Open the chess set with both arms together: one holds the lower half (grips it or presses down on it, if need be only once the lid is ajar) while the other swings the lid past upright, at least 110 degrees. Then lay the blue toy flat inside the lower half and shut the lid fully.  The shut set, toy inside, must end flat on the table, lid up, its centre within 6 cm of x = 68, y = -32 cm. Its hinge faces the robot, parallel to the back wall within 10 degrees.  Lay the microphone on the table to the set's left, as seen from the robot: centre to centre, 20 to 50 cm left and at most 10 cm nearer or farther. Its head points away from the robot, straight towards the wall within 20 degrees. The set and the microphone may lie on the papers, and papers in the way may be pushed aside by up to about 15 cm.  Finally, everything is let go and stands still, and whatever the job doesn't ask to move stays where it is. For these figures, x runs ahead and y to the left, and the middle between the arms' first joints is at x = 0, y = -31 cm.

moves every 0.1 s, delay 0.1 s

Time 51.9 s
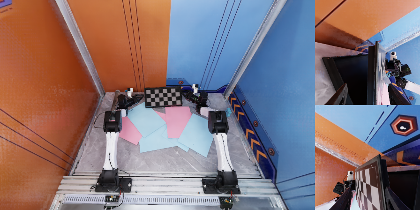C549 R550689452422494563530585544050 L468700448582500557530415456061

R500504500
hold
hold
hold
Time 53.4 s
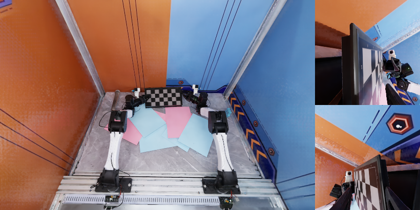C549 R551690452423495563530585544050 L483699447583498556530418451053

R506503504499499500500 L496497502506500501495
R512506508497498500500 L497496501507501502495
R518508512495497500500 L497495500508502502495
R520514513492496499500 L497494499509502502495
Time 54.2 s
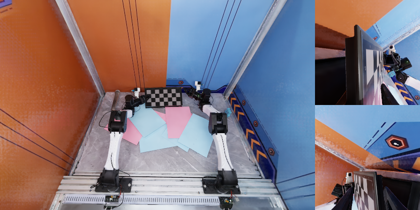C549 R557687458420494560528584546046 L482699447583497555531420449039

R505542497469506499495 L496500506499497498495
R505534496469508498495 L497500505500498498495
R504515497473509497495 L497499504500498499495
R502501497476509496495 L497499504501499499495
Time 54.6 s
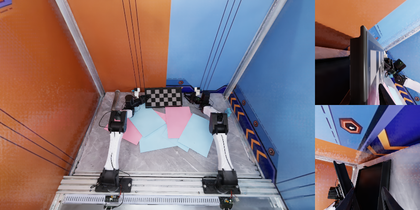C549 R559704457422512562529594518038 L482699447583498556532419450033

R502498496477509496495 L498498503501499499495
R503505494475510496495 L498497503502499499495
R504513493473510496495 L498497503502499499495
R505516493472510496495 L498497503502499499495
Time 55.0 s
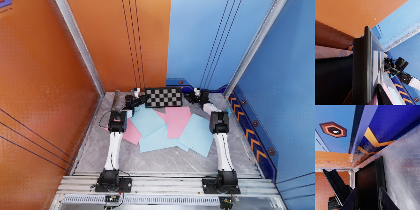C549 R559706457428527564532595496031 L482700447583498556531418452029

R501510494475509496495 L498497503503499500495
R497507495478509497495 L498497502503499500508
R491512495482506498495 L498497502503499501500
R488517494485504499495 L498497502503499501500
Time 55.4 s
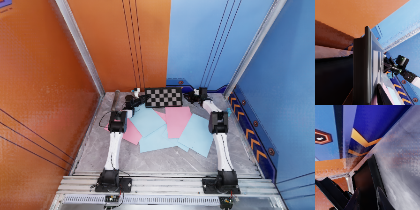C549 R558706458434540564534591478024 L482700448583498556530418452028

R488521495488503499495 L498497502
R494527494488503499495 L498497501
R497528495489503499495 L498498501
R498524496491502499495 L498498501
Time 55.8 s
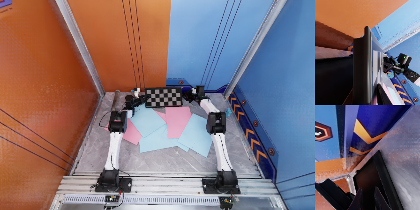C549 R553705458435543563534590473017 L482699448583497556530418451028

R497520497492502499495 L498499501
R495517497493502499495 L498499501
R493517496493501499495
R493518495493501499495
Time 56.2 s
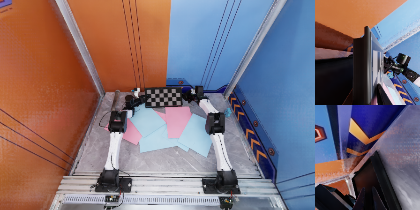C549 R552706459436544563533590472008 L482699448583497556531419450028

R494519494493500499495
R495520493493500500500
R496519493493500500500
R496519493493500500500
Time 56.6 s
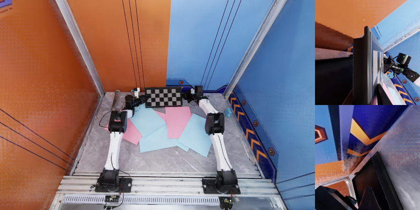C549 R552706459437544564533590471000 L482699448583497556531419450028

R496519493493499500500
R496519493493499499500
R496515494495499499500
R497507496497499500500
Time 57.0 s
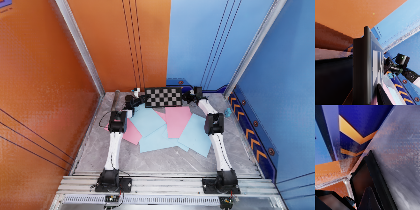C549 R551710458437547562534588467000 L482699448583497556531419449028

R499498498
R499496499
R499496499
R499496499
R499496499
R499496500
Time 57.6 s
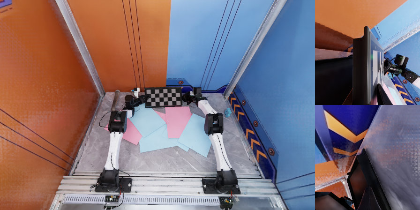C549 R551712457437548560534587465000 L482699448583497556531420449028

R500495500
R500495500
R500495500
R500495500
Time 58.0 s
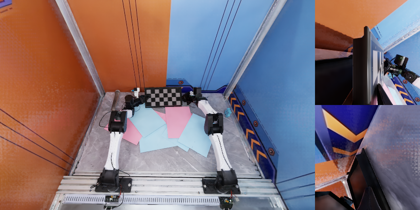C549 R551712457436548560534588466000 L482699448583497556531420449028

R500495500
R500495500
R500495500
R500495500
R500496500
R500496500
R500496500
R499501500
R498506500
